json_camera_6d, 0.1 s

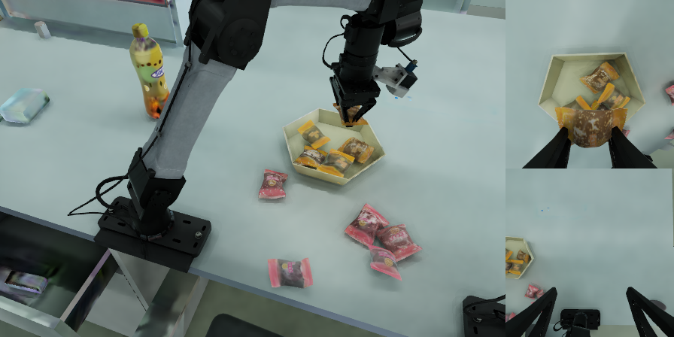R 535 -132 449, 14 29 95, 95 21 -21, 95. L 190 -110 706, 2 67 74, 9 74 -67, 46. Camera 551, -1 -68 -73
{"right": {"position": [0.535, -0.132, 0.449], "rotation": [0.265, -0.932, 0.246, 0.953, 0.215, -0.212], "gripper": 0.095}, "left": {"position": [0.190, -0.110, 0.706], "rotation": [0.995, -0.082, 0.050, 0.094, 0.738, -0.668], "gripper": 0.046}}

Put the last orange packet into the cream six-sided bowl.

{"right": {"position": [0.535, -0.132, 0.449], "rotation": [0.264, -0.933, 0.246, 0.954, 0.214, -0.212], "gripper": 0.095}, "left": {"position": [0.185, -0.126, 0.753], "rotation": [0.893, -0.328, 0.307, 0.450, 0.656, -0.606], "gripper": 0.043}}
